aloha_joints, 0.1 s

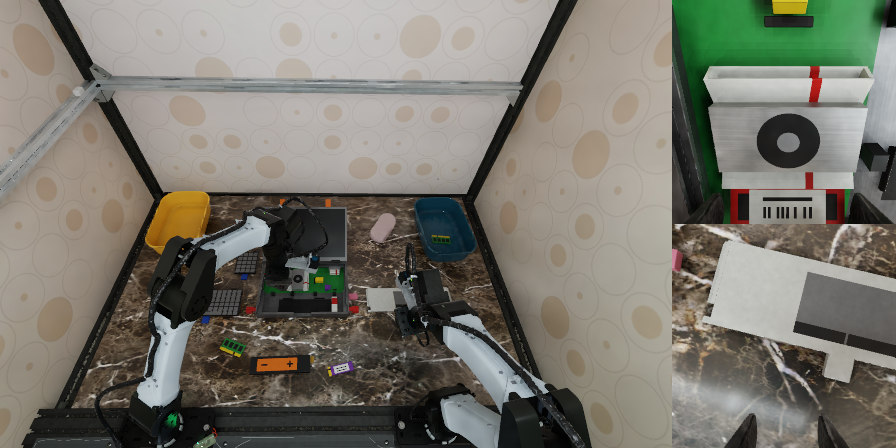R joints 11 62 31 -34 -2 -4, 235 -254 68, 41 12 -91, 26 -97 -1, 37. L joints -29 128 100 -60 4 61, 377 78 33, 0 -9 -100, -100 0 0, 71. Camera -129 -50 875, 65 -2 -76, -1 -100 2
[-0.514, 2.240, 1.753, -1.040, 0.077, 1.057, 0.77, 0.190, 1.081, 0.542, -0.593, -0.032, -0.068, 0.40]

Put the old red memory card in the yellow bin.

[-0.514, 2.240, 1.753, -1.038, 0.077, 1.057, 0.78, 0.190, 1.081, 0.542, -0.593, -0.032, -0.068, 0.41]
